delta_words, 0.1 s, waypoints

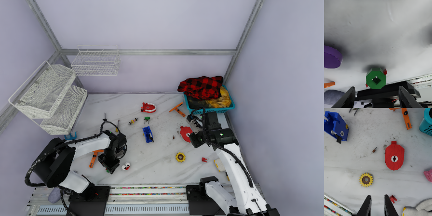R 163 662 332, -25 87 44, 87 0 50, 18. L -302 843 223, -25 91 -33, 80 0 -61, 61. Camera 883, 0 79 62, 100 -1 0

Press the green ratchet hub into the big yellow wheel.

R left 1 down 1 tipaway 0 close 1 L right 1 down 15 away 2 tipaway 2 cw 1 tipright 1 open 1
